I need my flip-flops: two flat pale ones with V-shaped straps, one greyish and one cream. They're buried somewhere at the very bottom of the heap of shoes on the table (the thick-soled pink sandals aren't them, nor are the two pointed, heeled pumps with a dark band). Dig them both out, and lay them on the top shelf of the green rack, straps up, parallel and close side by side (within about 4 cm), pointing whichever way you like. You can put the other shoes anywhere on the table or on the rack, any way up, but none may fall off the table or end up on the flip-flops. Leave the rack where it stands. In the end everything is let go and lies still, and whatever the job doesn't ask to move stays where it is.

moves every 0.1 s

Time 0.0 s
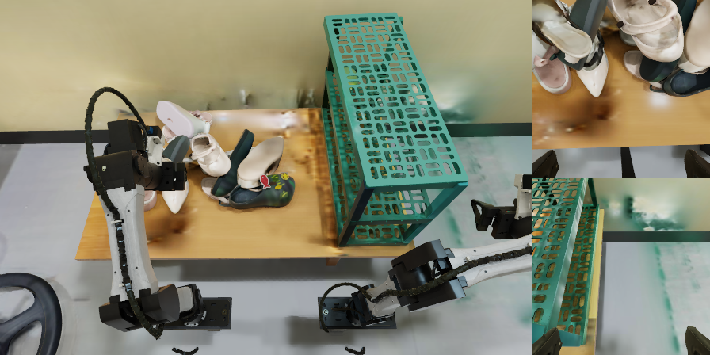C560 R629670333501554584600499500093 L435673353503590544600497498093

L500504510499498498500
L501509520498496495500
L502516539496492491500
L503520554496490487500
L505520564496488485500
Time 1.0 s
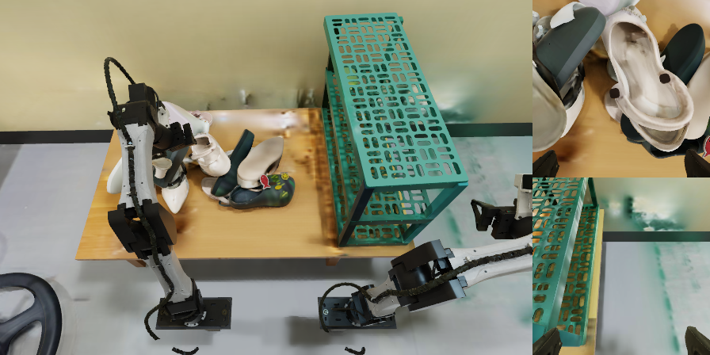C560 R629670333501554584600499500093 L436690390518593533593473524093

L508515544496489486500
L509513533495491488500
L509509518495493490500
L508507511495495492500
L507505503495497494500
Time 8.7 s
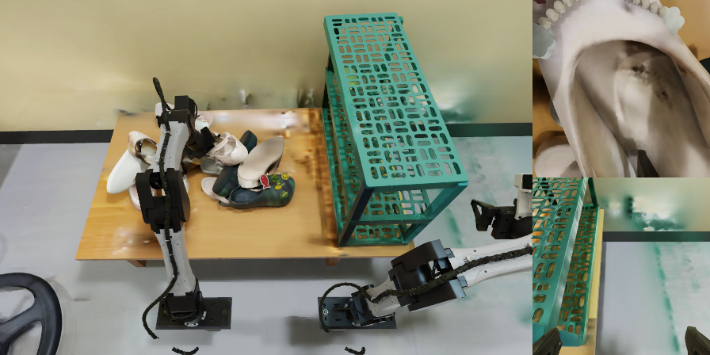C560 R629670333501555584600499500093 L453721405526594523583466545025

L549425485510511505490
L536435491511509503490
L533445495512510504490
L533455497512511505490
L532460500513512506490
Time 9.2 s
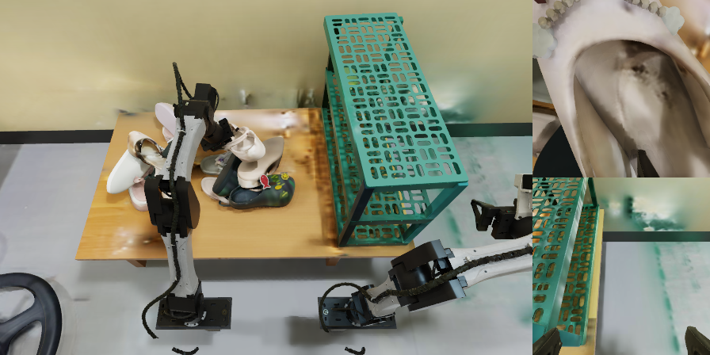C560 R629670333501555584600499500093 L468708403523593527589469532025

L540463504515515506490
L546467506516516506490
L542469509517515505490
L542475514518515505490
L542478519519515505490
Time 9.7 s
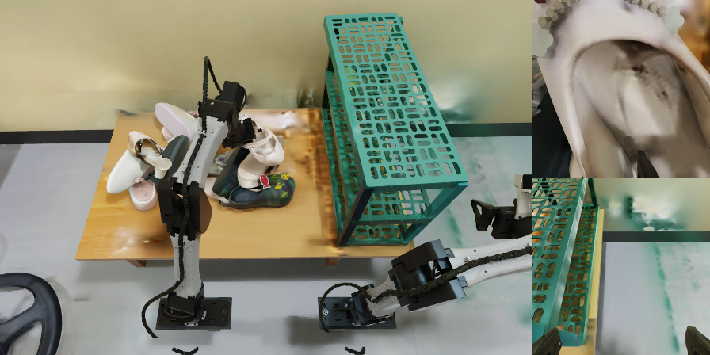C560 R629670333501555584600499500093 L484704403522592532596473512025

L541480522519514505490
L546483523519515505490
L547486523519515505490
L545485523519515504490
L546485524519515504490
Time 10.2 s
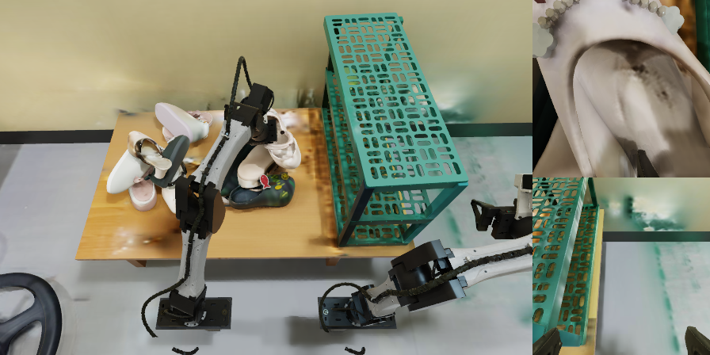C560 R629670333501555584600499500093 L500706407522589540598480491025

L546485526520515504490
L547485526520514504490
L545492526519514504490
L542498527518513503490
L540502528517513503490
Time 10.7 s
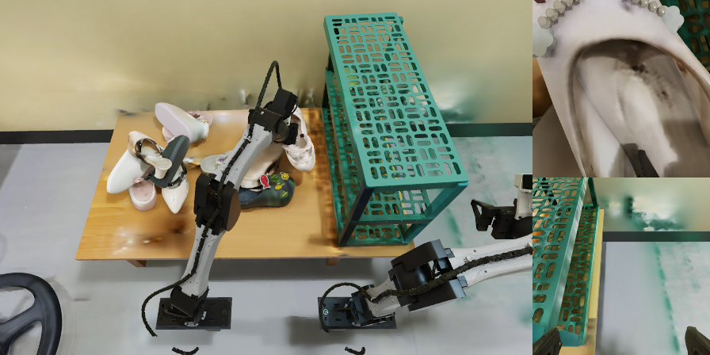C560 R629670333501555584600499500093 L515713413523586546595490472025

L529495524515510502490
L525497524513508501490
L522500524512507500490
L522506527512506499490
L519501521511505499490
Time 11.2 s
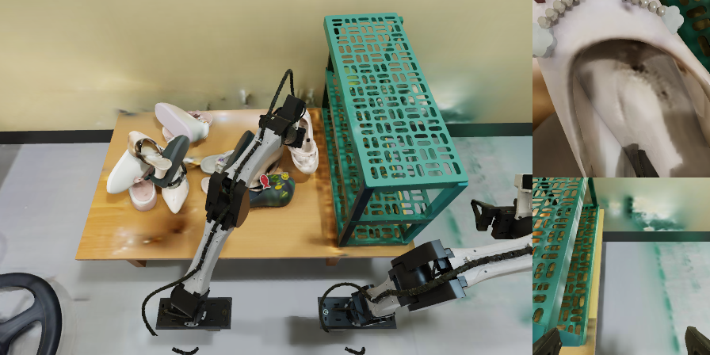C560 R629670333501555584600499500093 L520724419522585548593496464025

L518504518509505499490
L518500517509505499490
L519498518510505498490
L518496516509504498490
L516495512508503498490
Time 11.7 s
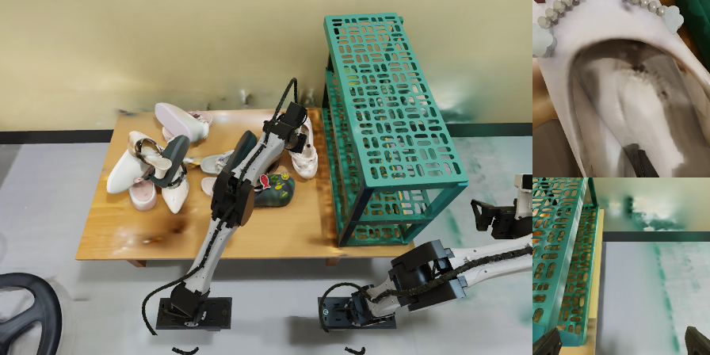C560 R629670333501555584600499500093 L522734421521586547592498462025

L515491511507503498490
L514489510507503498490
L513491509506502498490
L511494505505502499490
L510496504504502499490
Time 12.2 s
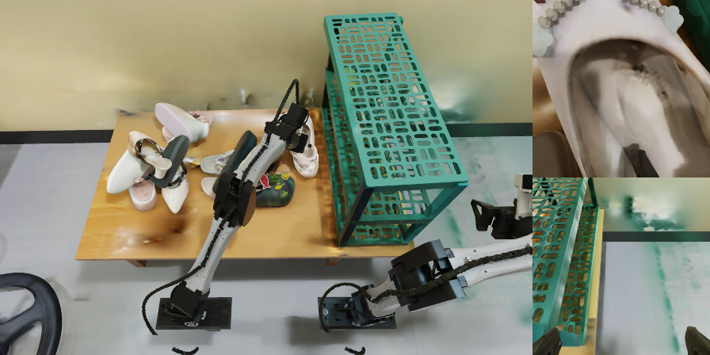C560 R629670333501555584600499500093 L523736423522585548592499461025

L509500504503502499490
L510502504503502499490
L510502504503502499490
L509502504503502499490
L509502503503502499490
L509502503502502499490
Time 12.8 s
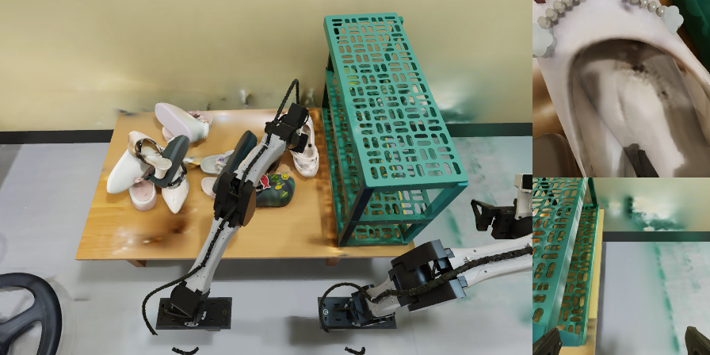C560 R629670333501555584600499500093 L523736423522585548592499461025

L509501503502502499490
L509502502502502499490
L508502500
L507502500
L507502500
L507501500
L508502500
L507502500
L507502500
L508502500
L508502500
L507502500
L507501500501502500524
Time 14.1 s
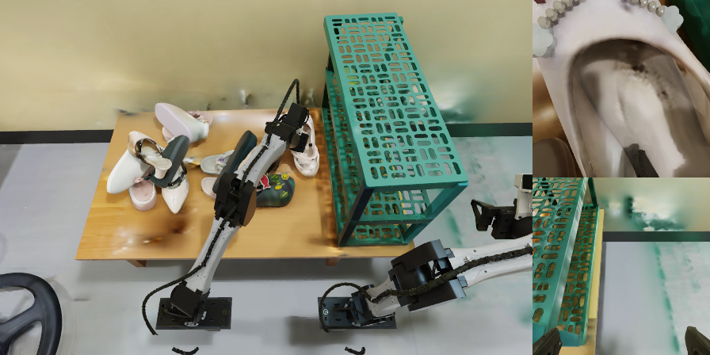C560 R629670333501555584600499500093 L524736424522584549592499461026

L507502500501502500524
L507501500501502500520
L507499499
L507499499
L507498499
L507499499
L507499499
L507499499
L507499499
L507499499
L507499499
L507499499
L507499499
L507499499
L507499499
L507499499
L507499499
L507499499
L506490497502502499500
L505481494503502499500
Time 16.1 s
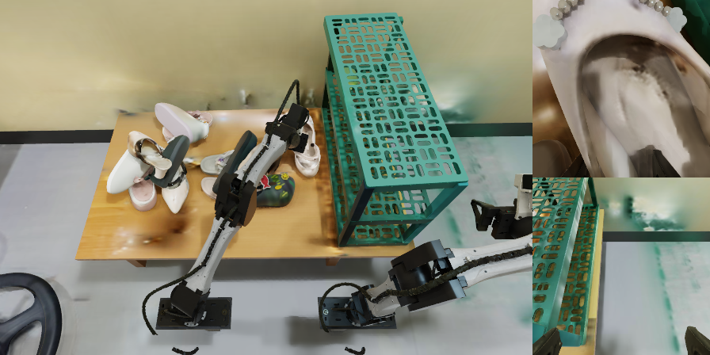C560 R629670333501555584600499500093 L524736424522584549592499461047

L503465490504502498500
L501448485505502498500
L496431484506502496500
L494418486508502493500
L477422490505502489512
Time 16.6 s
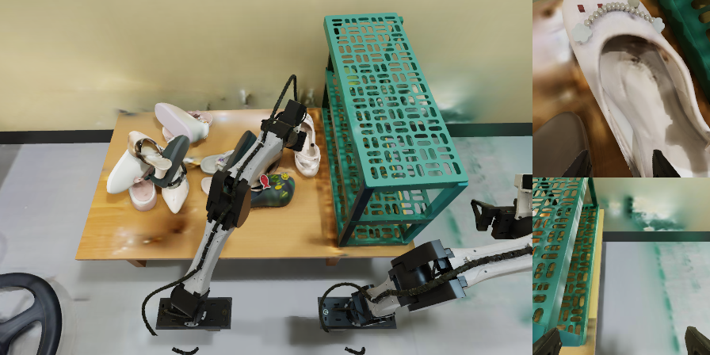C560 R629670333501555584600499500093 L521724419523583550592498461049

L463435493501502485512
L446452498496502483517
L437463503494502481511
L440467500494503481516
L447467493493506480511
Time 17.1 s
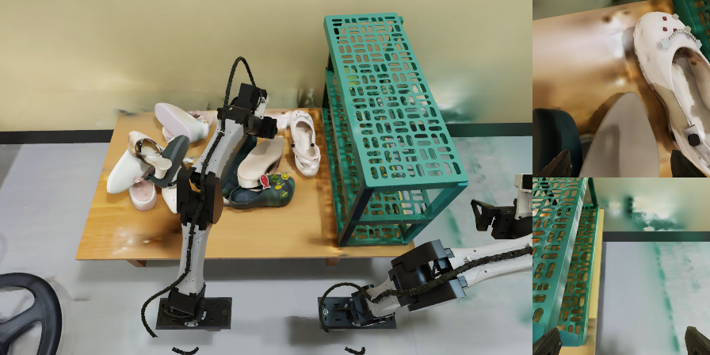C560 R629670333501555584600499500093 L495713422536582545592477468076

L453466490493508479515
L454465489494508478510
L452469491494508478511
L451482491493508479506
L461501491492508481500
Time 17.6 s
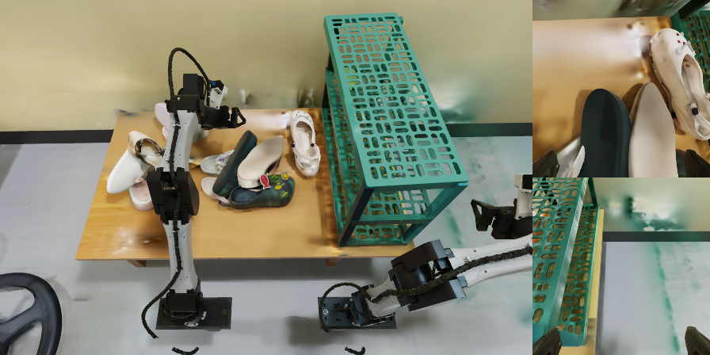C560 R629670333501555584600499500093 L468705423554574539584455470093

L471518488490508484500
L486519486491508487500
L494509489495508489500
L503497492499507491500
L506490494502506493500
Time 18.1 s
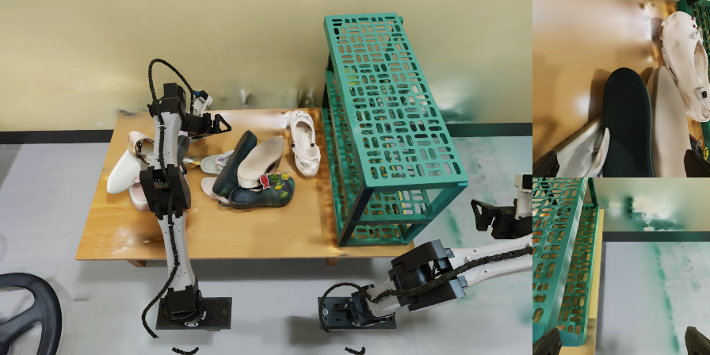C560 R629670333501555584600499500093 L459713421563571529577442473093

L507489495502504495500
L506491496502504496500
L506491496501503496500
L506491496501503497500
L505491497501503497500
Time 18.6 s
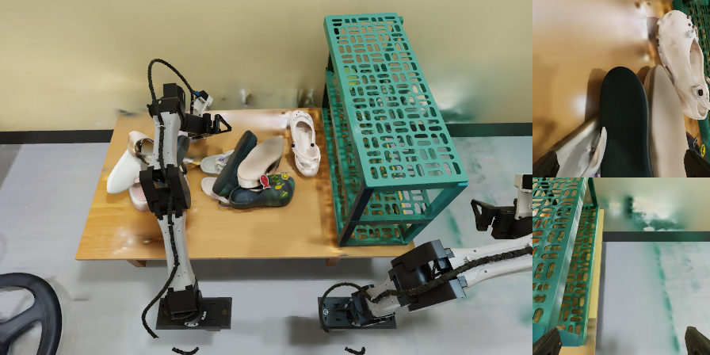C560 R629670333501555584600499500093 L460713421565571529576442472093

L505491497502503497500
L505492498502503497500
L505494497501502497500
L505494497501502497500
L505494497501502497500
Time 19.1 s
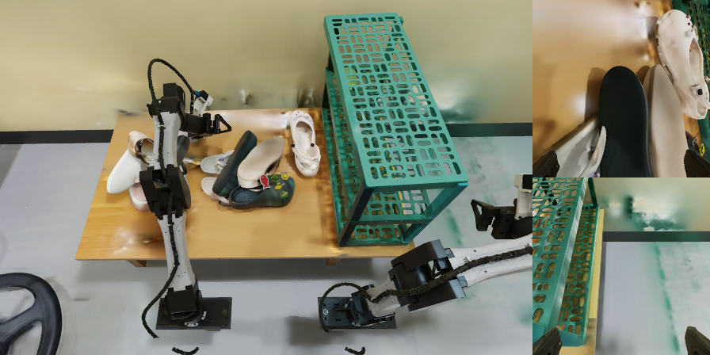C560 R629670333501555584600499500093 L460713421565571528576442472093

L505492498502502497500
L505491498502502497500
L504491499502502497500
L504490499502502497500
L504490499503502498500
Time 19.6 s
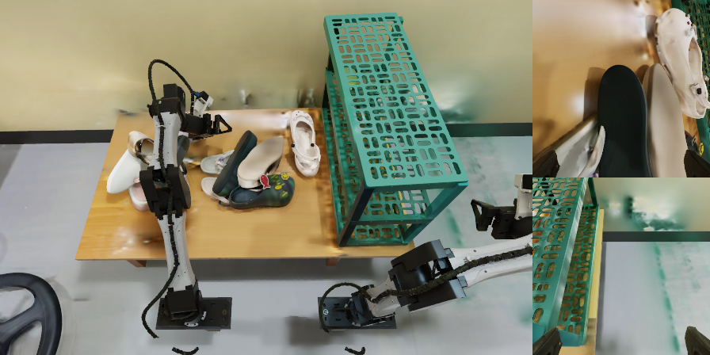C560 R629670333501555584600499500093 L460713420565570528576441472093

L504490499503502498500
L503491499502502498500
L503490499502502498500
L503490499503502498500
L503491499502502498500
L504493499502502498500
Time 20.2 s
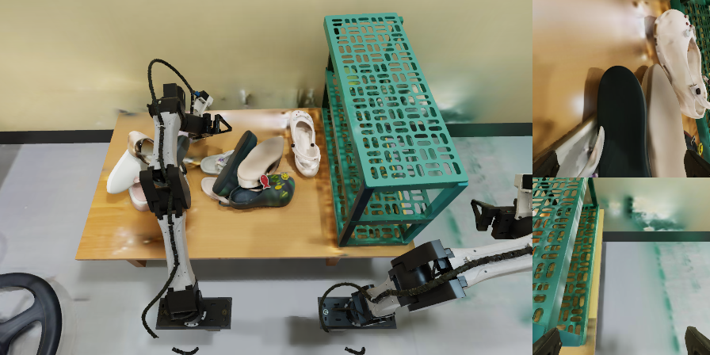C560 R629670333501555584600499500093 L460713420565570528576441472093

L503492499502502498500
L511504505500502496500
L518515512498502494500
L521521515497502494500
L523528514494502493500
L528528510493502493500
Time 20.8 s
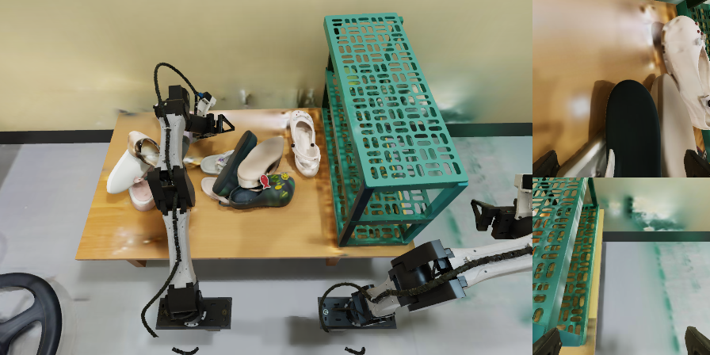C560 R629670333501555584600499500093 L463721427568568528574438473093

L532528506493502492500
L532528501492502493500
L527521501494502494500
L521513501498501495500
L516505501501501496500
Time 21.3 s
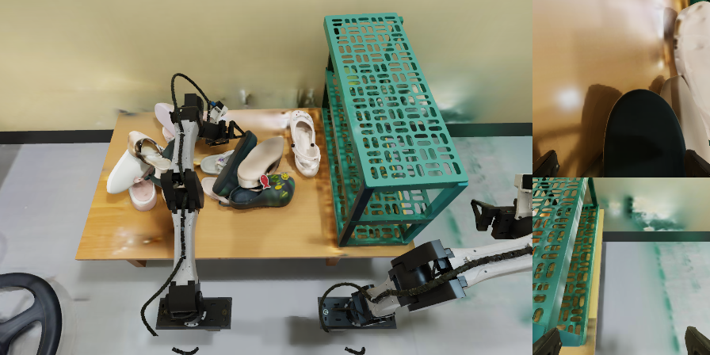C560 R629670333501555584600499500093 L471732428571567522571433478093

L517505500502501497500
L519509497502501497500
L521500497504501498500
L522500500504501499500
L521501501503501500500
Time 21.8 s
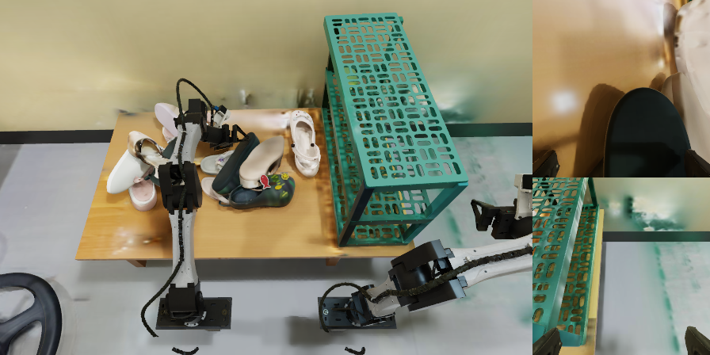C560 R629670333501555584600499500093 L474736427573565523569431478093

L520502498
L520503496
L519504494
L519505492
L518505492
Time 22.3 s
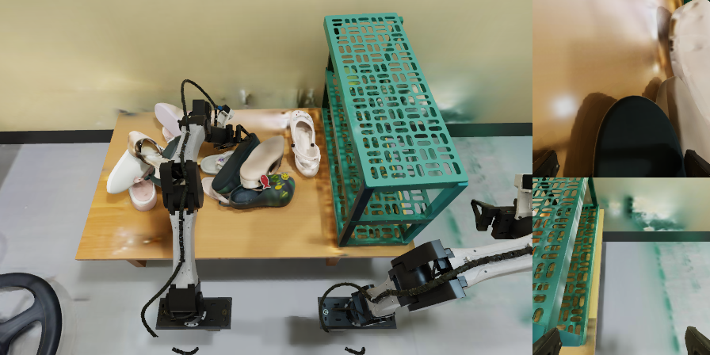C560 R629670333501555584600499500093 L477736427573564525568431475093

L515505492497502501500
L513505492497502501500
L511505492497502501500
L510505492497501501500
L510505492497501501500
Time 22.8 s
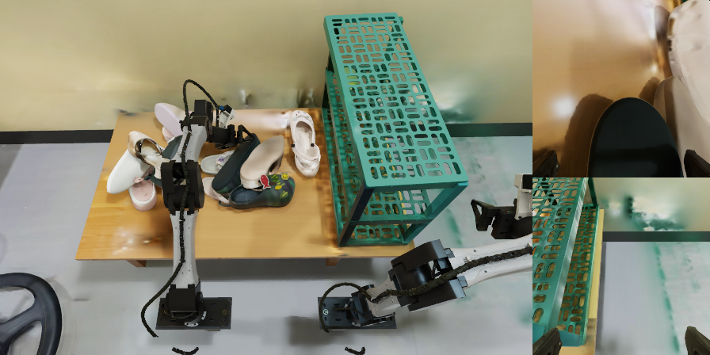C560 R629670333501555584600499500093 L478736427573564525568432475093

L510505492497501501500
L510505492496501501500
L510505492496502501500
L510505492496502501500
L510505492496502501500
L510505492496502501500
L510505492496502501500
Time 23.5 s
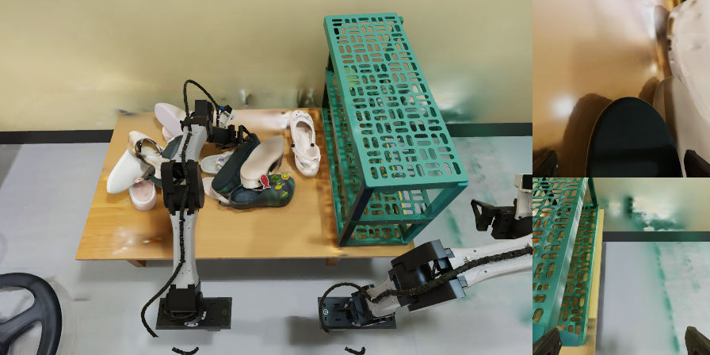C560 R629670333501555584600499500093 L479736427573564524568432475093

L508504493497501501500
L505504495
L501504497
L500504497
L500504497
L500504497
L500504497
L500504497
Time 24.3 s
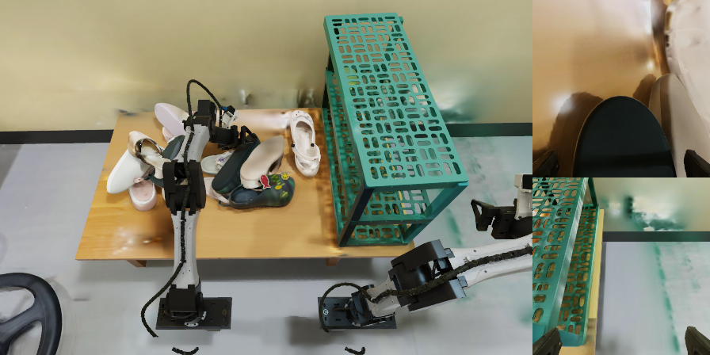C560 R629670333501555584600499500093 L481736426573564523568432474093

L500504497
L500504497
L500504498
L499504498
L500504498498500500460
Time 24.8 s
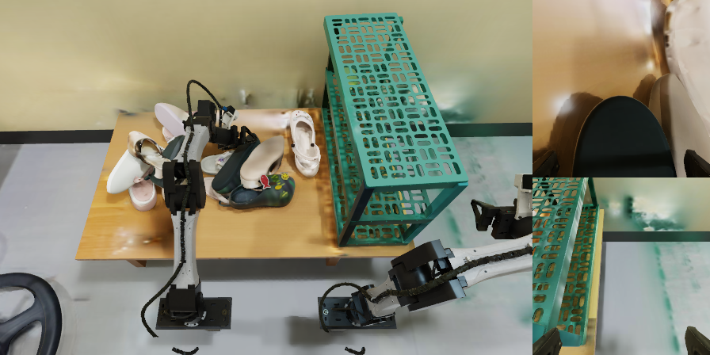C560 R629670333501555584600499500093 L481736425573564523568431475084

L500504498498500500460
L499502500499500500460
L497501501500500500460
L497501501500500500460
L496501501500500500460
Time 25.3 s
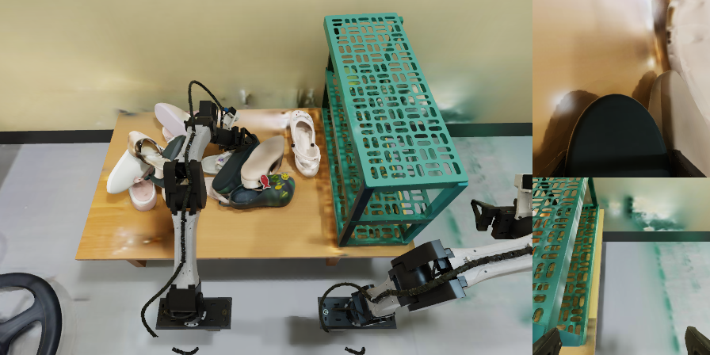C560 R629670333501555584600499500093 L482737425572565522569432476073

L497501501
L497501501
L497501501
L497501501
L496501501
L496501501
L497501501
L496501501
L496501501
L497501501
L496501501
L496501501
L497501501
L491487498
L486472495
L481457490500498500490
L477442486500497500490
L471426480500491502490
L474431487503492501490
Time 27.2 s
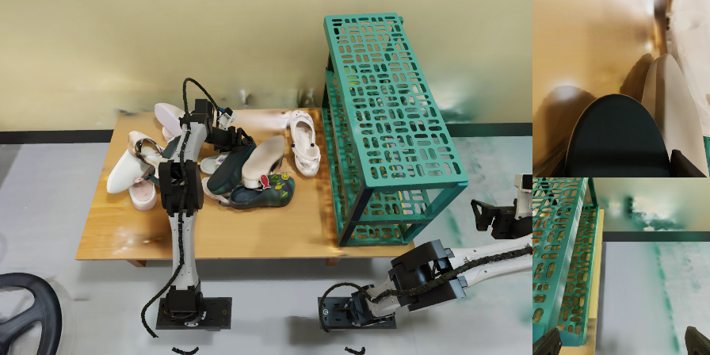C560 R629670333501555584600499500093 L477730418569570519572433483073

L474424485504488501490
L472424483505484503490
L467426474503479505490
L471437485505483503490
L471443489507482504490
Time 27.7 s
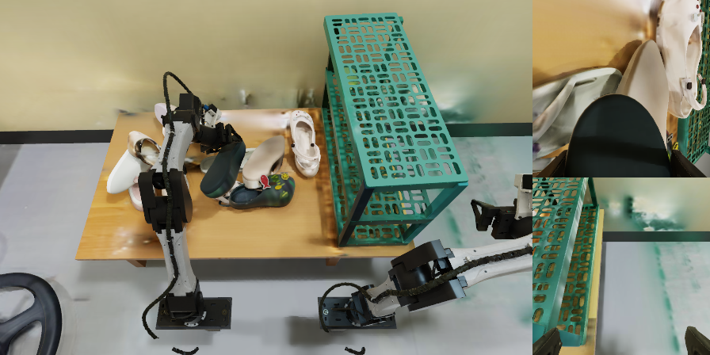C560 R629670333501555584600499500093 L470712407560575527578438497073

L470455487506480504490
L474466486504482504490
L471462486506480505490
L468458487508478506490
L473462491508482504490
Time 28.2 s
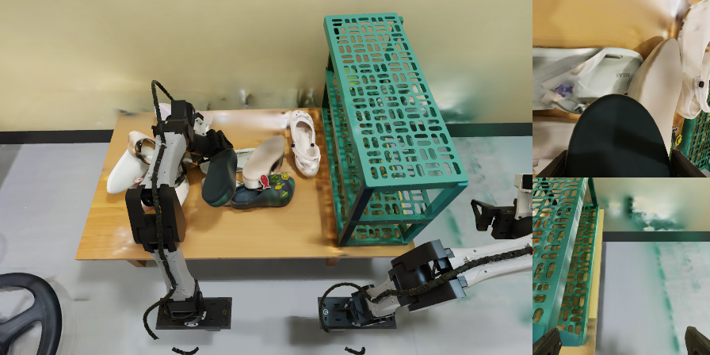C560 R629670333501555584600499500093 L462709396547582533582446518073

L471462490508480505490
L469466487508478506490
L466470477506475508490
L463467475506473508490
L471466490508479506490
